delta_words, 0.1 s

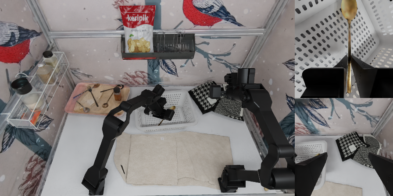R 371 604 561, 0 65 76, 100 0 0, 86. L 95 862 571, 45 89 1, 76 -38 -52, 5. Camera 899, 0 76 65, 100 0 0

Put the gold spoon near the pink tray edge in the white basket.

R tipaway 0 L right 1 down 4 tipaway 0 close 5
